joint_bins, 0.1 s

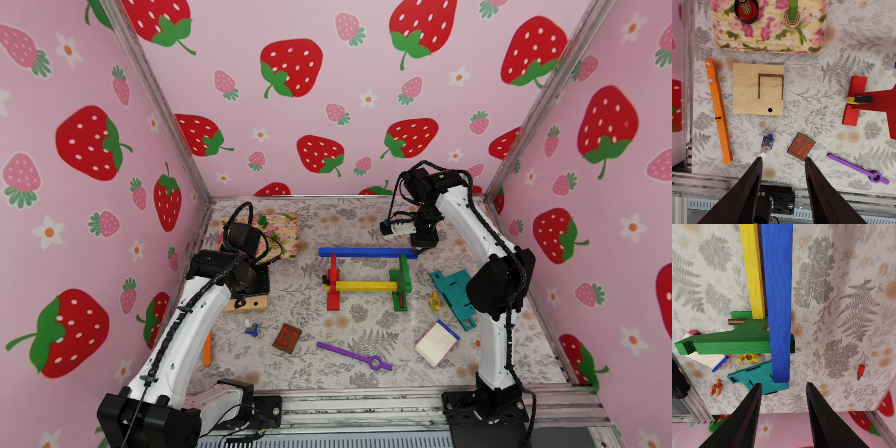R joints 19 123 127 -93 -1 -69, 386 -172 182, 0 3 -100, 100 -4 0, 47. L joints -12 70 70 -71 -6 -18, 249 271 208, 34 2 -94, 12 -99 2, 45. Camera -107 71 893, 63 -1 -78, -2 -100 0

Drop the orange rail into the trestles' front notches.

128 128 127 128 128 128 130 142 119 117 132 131 138 122
